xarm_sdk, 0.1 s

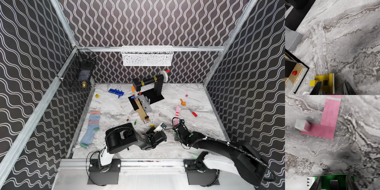R 205 -208 20, 51 -4 -86, -7 -100 0, 34. L 252 -32 21, 81 -20 -55, -49 -74 -46, 31. Camera -125 62 900, 63 0 -78, 0 -100 0
right.set_servo_cartesian([205.0, -208.1, 20.2, 179.7, -30.6, -4.2])
right.set_gripper_position(311)
left.set_servo_cartesian([252.1, -32.2, 20.6, -140.1, -44.6, -63.8])
left.set_gripper_position(286)

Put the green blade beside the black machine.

right.set_servo_cartesian([201.3, -209.0, 15.5, 180.0, -30.0, -4.0])
right.set_gripper_position(312)
left.set_servo_cartesian([255.2, -33.0, 20.6, -140.4, -44.8, -63.9])
left.set_gripper_position(288)
